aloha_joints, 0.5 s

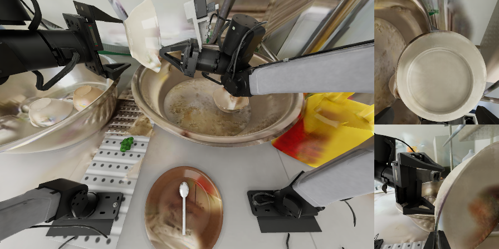R joints 33 97 64 45 -50 14, 325 54 327, 12 98 14, 99 -10 -10, 4. L joints -13 59 57 -11 23 -86, 334 167 341, 78 -58 -22, 18 -13 98, 92. Camera -17 -2 462, 60 -1 -80, -1 -100 1
[-0.230, 1.033, 0.999, -0.187, 0.405, -1.495, 1.00, 0.570, 1.696, 1.113, 0.794, -0.880, 0.246, 0.05]

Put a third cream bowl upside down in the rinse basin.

[-0.239, 1.046, 0.996, -0.154, 0.390, -1.505, 1.00, 0.568, 1.701, 1.115, 0.797, -0.887, 0.249, 0.00]
